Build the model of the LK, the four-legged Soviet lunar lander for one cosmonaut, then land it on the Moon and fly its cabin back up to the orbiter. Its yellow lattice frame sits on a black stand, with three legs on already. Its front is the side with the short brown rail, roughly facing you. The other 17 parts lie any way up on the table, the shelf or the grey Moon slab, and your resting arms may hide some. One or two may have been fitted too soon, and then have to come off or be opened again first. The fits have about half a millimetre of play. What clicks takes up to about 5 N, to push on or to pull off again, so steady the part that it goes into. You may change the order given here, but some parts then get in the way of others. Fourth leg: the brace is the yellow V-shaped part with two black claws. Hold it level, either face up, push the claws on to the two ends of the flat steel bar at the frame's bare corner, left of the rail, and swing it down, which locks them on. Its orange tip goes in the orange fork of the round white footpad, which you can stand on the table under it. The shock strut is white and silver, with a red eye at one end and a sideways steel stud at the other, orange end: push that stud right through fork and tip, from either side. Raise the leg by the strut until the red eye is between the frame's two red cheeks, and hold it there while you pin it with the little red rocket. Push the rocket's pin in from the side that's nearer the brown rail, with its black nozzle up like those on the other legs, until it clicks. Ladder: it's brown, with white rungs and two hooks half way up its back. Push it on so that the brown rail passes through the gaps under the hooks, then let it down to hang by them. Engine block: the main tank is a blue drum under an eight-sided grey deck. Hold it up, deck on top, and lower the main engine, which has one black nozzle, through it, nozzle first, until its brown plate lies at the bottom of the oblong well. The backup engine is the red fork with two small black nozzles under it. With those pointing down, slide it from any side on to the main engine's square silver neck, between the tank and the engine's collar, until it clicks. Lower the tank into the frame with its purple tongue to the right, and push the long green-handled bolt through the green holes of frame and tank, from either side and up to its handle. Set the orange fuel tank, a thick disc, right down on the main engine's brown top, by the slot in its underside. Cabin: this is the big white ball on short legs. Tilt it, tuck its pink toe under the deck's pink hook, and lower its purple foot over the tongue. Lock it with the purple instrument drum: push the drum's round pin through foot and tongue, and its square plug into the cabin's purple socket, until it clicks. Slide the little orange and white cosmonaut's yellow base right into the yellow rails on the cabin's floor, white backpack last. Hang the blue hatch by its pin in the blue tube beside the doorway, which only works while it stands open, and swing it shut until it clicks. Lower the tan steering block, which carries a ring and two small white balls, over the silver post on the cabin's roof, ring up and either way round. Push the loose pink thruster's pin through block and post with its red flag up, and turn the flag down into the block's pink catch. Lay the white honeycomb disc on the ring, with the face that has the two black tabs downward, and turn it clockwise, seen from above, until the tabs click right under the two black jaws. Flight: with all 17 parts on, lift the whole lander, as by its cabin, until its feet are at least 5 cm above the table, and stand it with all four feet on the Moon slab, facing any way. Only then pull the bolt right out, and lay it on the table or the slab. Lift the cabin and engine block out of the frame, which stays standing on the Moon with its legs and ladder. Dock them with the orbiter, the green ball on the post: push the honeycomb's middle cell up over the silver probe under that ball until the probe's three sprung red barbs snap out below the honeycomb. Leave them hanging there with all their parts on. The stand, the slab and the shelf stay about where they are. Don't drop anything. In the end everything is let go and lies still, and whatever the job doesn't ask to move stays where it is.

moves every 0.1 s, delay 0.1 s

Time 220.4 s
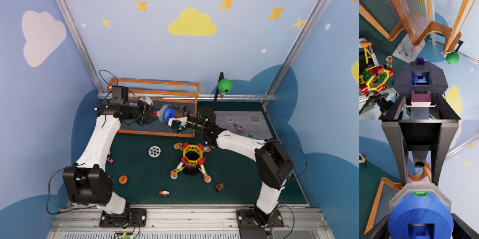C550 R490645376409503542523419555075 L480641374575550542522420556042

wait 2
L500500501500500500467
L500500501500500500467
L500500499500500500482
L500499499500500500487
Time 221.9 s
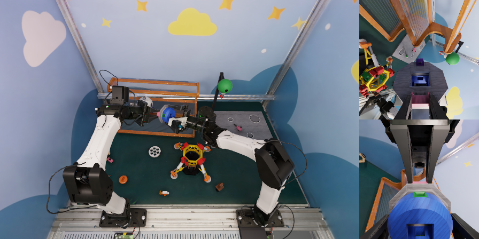C550 R490645376409503542523419555092 L480643374575551542522421557024

L500496500
L500496500
L500496500
L500496500
L500496500
R504500497 L500496500
R508500495499499500500 L500496500
R515500491 L500496500
R522500487 L500496500
R526499487 L500496500
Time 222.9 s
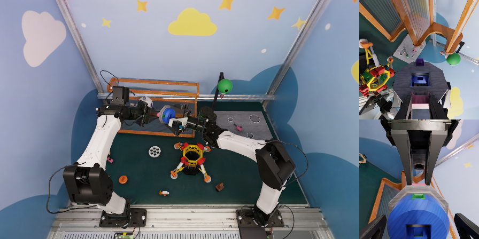C550 R491645374409504541522420555092 L480643374575551542522421557024

R526498491 L500496500
R522499493 L500496500
R518501494 L500496500
R516502494 L500497500
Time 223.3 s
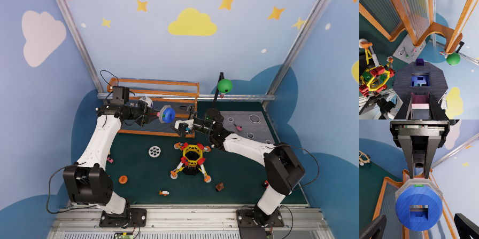C550 R497644372409503541522420555092 L480642374575551542522420556024

R513501496 L500498499
R513500496
R513500496501501500500
R515501496
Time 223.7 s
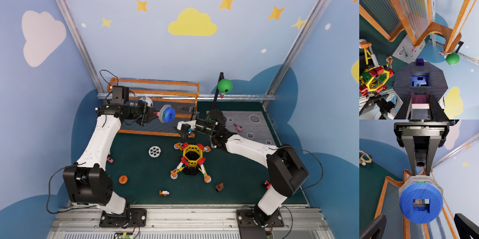C550 R499644370409503541522420555092 L480642374575551543522420556024

R514501496
R512501498
R509501499
R507502499
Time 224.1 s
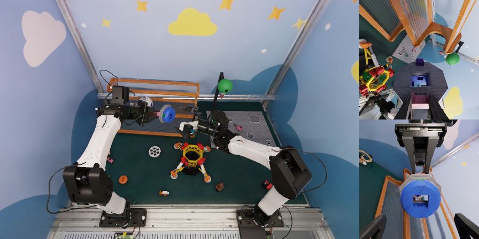C550 R501644370409503541522420555092 L480642374575551542522420556024

R507502499
R507502499
R507502499
R507502499
R506501499
R503500499
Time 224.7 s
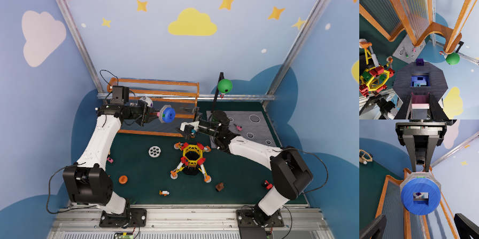C550 R503645370409503542522420555092 L480642374575551542522420556024

hold
hold
hold
hold
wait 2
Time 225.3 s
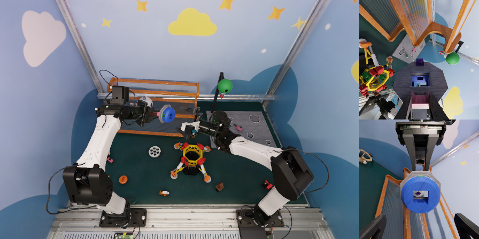C550 R503645370409503542522419555092 L480642374575551543522420556024

hold
R511506503492508500500
R522513505484515501500
R540523499474523501500 L498499505503500501490
R552532495468529501500 L497497509506499503490
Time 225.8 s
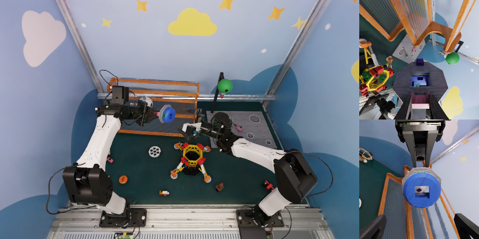C550 R508646368413506548527424559092 L480642374575551542522420556024

R564538486463533500500 L501497514515500507490
R571540481461536500500 L505497519523502512490
R575539476461537501500 L516503519532504518490
R576540474461537501500 L525511517537506523490
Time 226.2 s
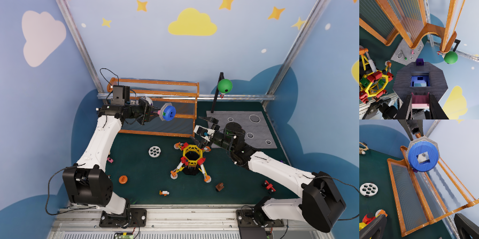C550 R527651359430522568548444568092 L482640376573548548529414543024

R575542473461536501500 L534518514542507526490
R574544472460536500500 L537518515546508527490
R570540471462534500500 L538516516549508528490
R567535470465532500500 L538511517551508527490
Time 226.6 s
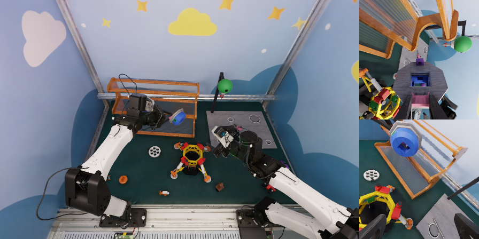C550 R548657350452542577571467562092 L497649374570547553552415507024

R560521476471529502500 L538509518552507527490
R554509481477526503500 L539508517553507526490
R540503487484521503500 L540510517553507526490
R529502491488516502500 L541515516552507527490
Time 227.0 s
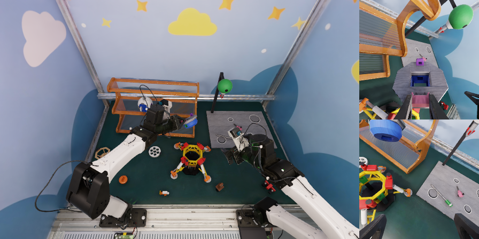C550 R565659345470557577586482547092 L513655373570538561567436463024

R517502494492510501500 L540522514548506526490
R510501498494506500500 L540524512546506525490
R505499499496504500500 L536525510540506522490
R503497500498503500500 L532525509535505519490
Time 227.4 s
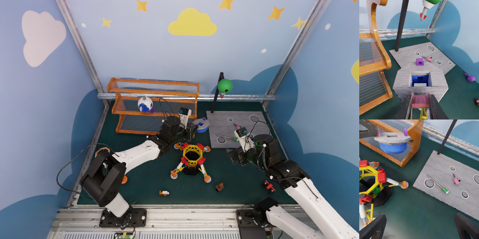C550 R568661343475561575589485543092 L528665373571531563570473434024

R503496501 L522521507526503514490
R502497501 L515517506520501510490
R502497501 L506510507513498506490
R502497501 L500505507510497504490
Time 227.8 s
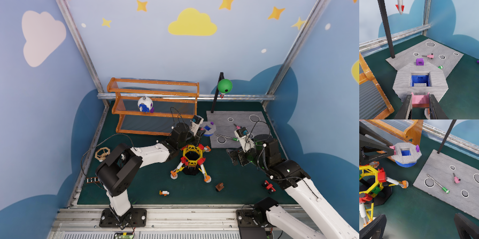C550 R568661343475561575589485542092 L536671372573528563567493426024

R502497501 L497504507507496502490
R502497501 L496504507505496501490
R502497501 L496506506504496501490
R502497502 L496507506504496501490
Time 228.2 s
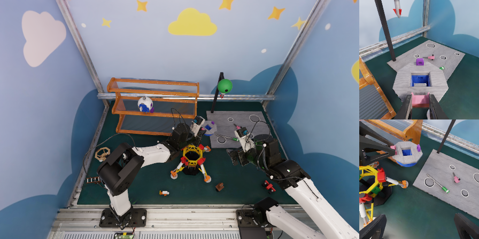C550 R569660343475561575590486541092 L536671372572526564567496426024

R501497501 L496507506503496501490
L496507506503496501490
L496508506503496501490
L496508506503496501490
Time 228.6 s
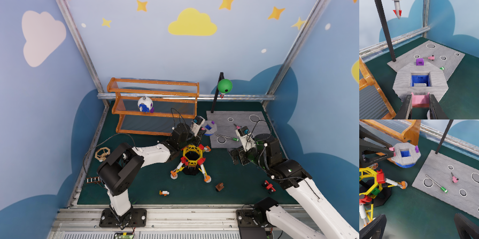C550 R569659343476561576590486540092 L536670373572526564567496426024

L496508506503496501490
L496508506503496501490
L496508506503496501490
L496508505502496502490
L497505503501497501490
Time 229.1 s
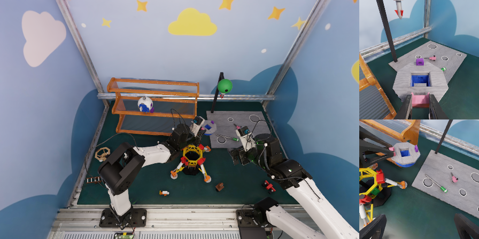C550 R569659343476561576591486540092 L535672374571526566568498427024

L499501502
hold
hold
hold
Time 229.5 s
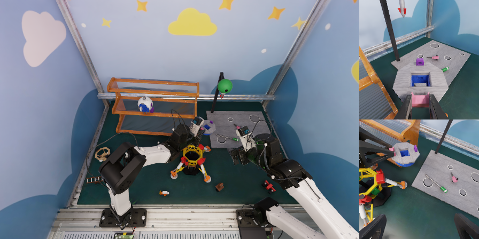C550 R569659343476561576591486540092 L535672374570525567570499428024

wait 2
R490505491498485497500
R480510482497471494500
R479517474496459491500
R480521469496454490500
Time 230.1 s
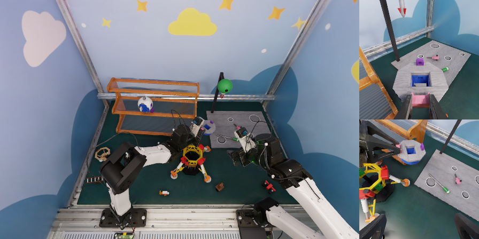C550 R567661340467564570582483554092 L535672374570525567570499428024

R485525467496451489500
R485528464495449488500
R486531464494448488500
R486530464493447489500
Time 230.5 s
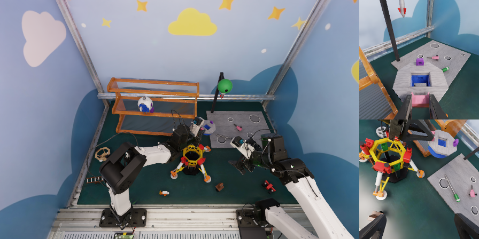C550 R566668334452573549552478583092 L535672374570525567570499428024

R487526465493447490500
R488524465493448491500
R489523465493449492483
R490524464492449493483
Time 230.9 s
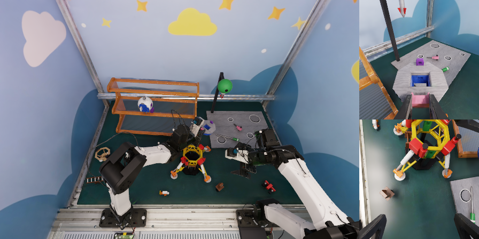C550 R564677328447583517507484598085 L535672374570525567570499428024

R488523465492451494474
R486523466491452494483
R484524469491459495477
R485525473491466495486
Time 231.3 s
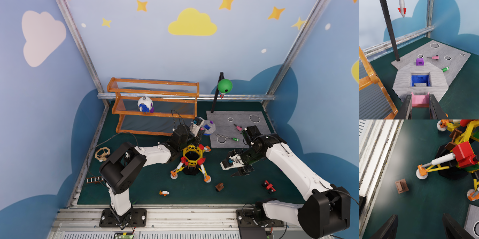C550 R559684322452587489461491592053 L535672374570525567570499428024

R489524471491476496491
R494523469491483497500
R499516474492490499500
R502513478492494499500
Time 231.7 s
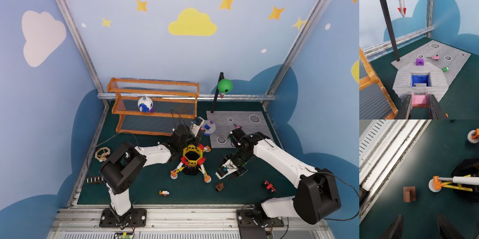C550 R555690317459588477443496582045 L535672374570525567570499428024

R503508483493497499500
R503506484493497499500
R503506483493497499500
R503506483493498499500
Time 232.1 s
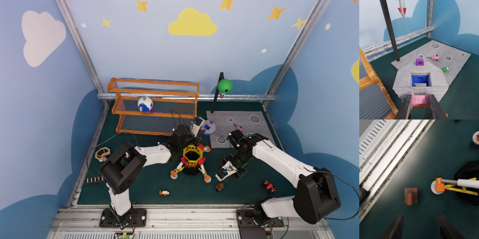C550 R555691318459588477443495582045 L535672374570525567570499428024

R503506483492498499500
R504506482492498499500
R504506482492498499500
R504506482492498499500
R504506482492498499500
R504506482492498499500
R504506482492498499500
R503504484493498499500
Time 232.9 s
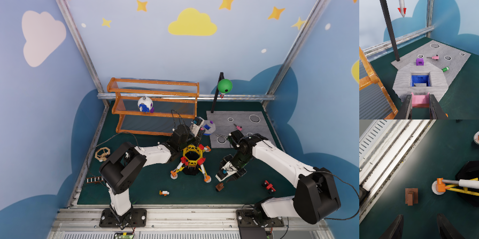C550 R556692316460588475442497582045 L535672374570525567570499428024

R501502488494498499500
R500500492496499500500
R500500494497499500500
R500499495
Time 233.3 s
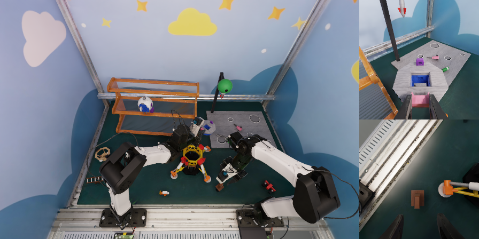C550 R556692315461588472441499581045 L535672374570525567570499428024

R499499495
R499499495
R499499495
R500499495
R500499496
R500499496
R499499497
R499499497
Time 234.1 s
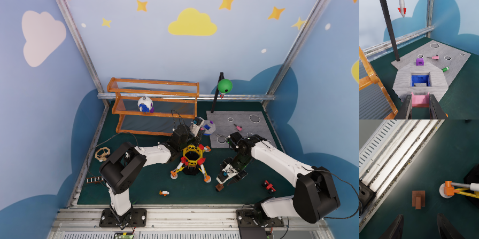C550 R556692314461588471441500581045 L535672374570525567570499428024

R499499497
R499499497
R499499497
R499499497
R499499498
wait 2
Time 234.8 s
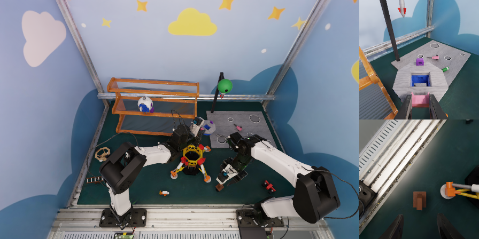C550 R556692313461587470441501580045 L535672374570525567570499428024

hold
R496505499500501502500
R493510499501502503500
R493510500501502503500
R492509502502502503500
R492508505504503503500
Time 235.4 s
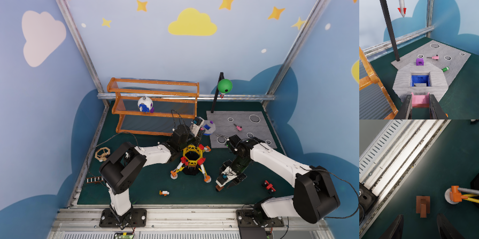C550 R555695311460586469441502580045 L535672374570525567570499428024

R492509503503502502500
R493508502503502501500
R493506503503502501500
R494507502
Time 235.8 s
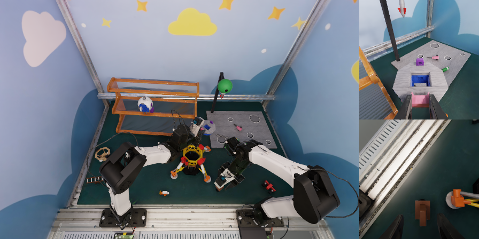C550 R554698310460586469441502580045 L535672374570525567570499428024

R495507501502501501500
R496505502
R496502504502501501500
R497501505502502501500
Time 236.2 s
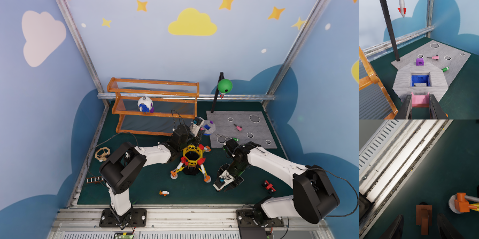C550 R553700309460586469440502580045 L535672374570525567570499428024

R497500504
R497500504
R497500504
R498500504
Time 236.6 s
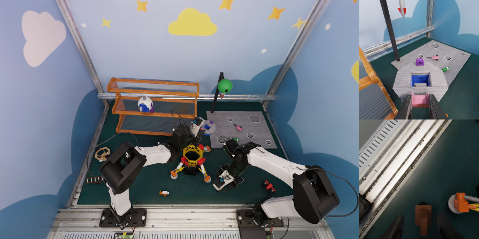C550 R553700309460586469441502580045 L535672374570525567570499428024

R498500504
R498500504
R498500504
R498500504
R498500504
R498500503
hold
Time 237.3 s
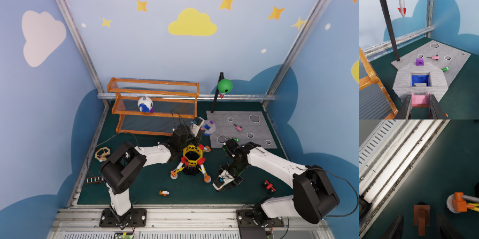C550 R553700310460586470441501581045 L535672374570525567570499428024

hold
hold
R500500500501500501460
R500500500500500501460
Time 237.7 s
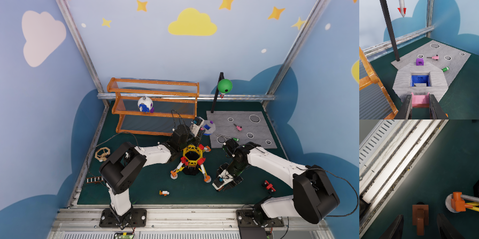C550 R552700310459586470442500581024 L535672374570525567570499428024

R500499500500500500476
R500499500501500500491
R500499500501500500491
R500499500501500500491
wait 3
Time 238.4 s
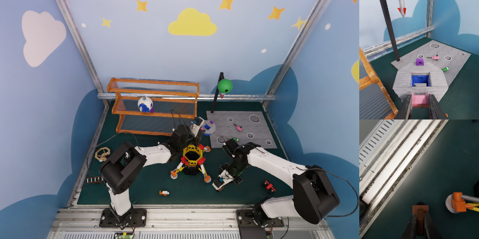C550 R552700310459586470442500581009 L535672374570525567570499428024

hold
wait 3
R504495495497499499491
R507490490495499497491
R511479491495498496491
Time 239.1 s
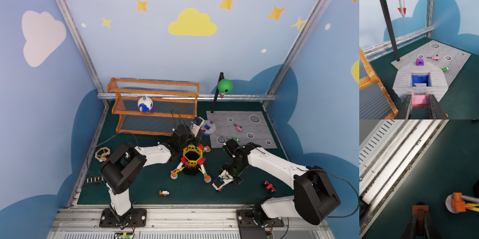C550 R553700309460586469442502581009 L535672374570525567570499428024

R512469496497497497491
R516462517499506497491
R522461533500515497491
R520459548500524497491
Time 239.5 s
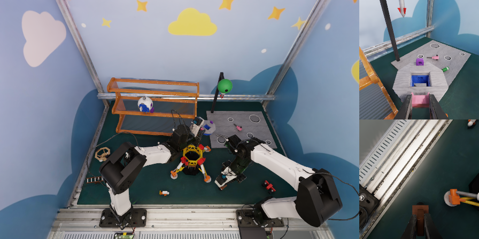C550 R556689314458586472447501585009 L535672374570525567570499428024

R513460554499527497491
R503460557498530498491
R498459558498533499491
R494459558499535500491
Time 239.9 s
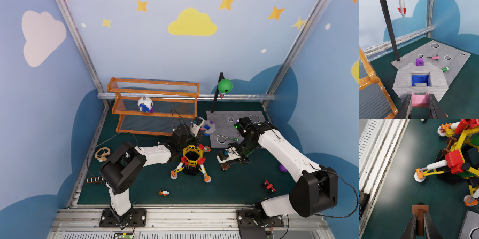C550 R557675333452587489472497596009 L535672374570525567570499428024

R492459559499536501491
R490459560500538502491
R490460563500539502491
R489461565501540502491
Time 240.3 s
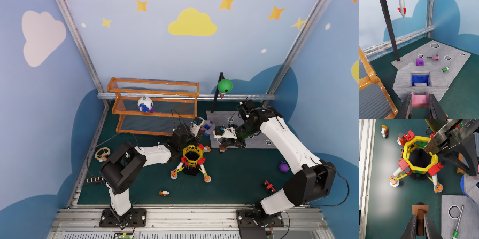C550 R554661350449586508507495600009 L535672374570525567570499428024

R487461565502541502491
R486465561502540502491
R486469557501539502491
R487473551500534501491
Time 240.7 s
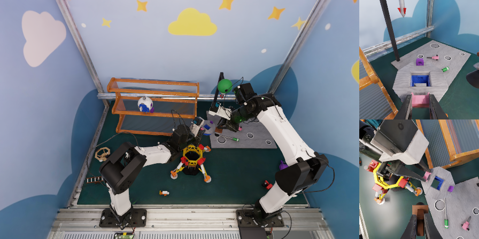C550 R548649367454585526541494591009 L535672374570525567570499428024

R488478547500530501491
R490481543500526502491
R491482542501525503491
R490499533499521502491
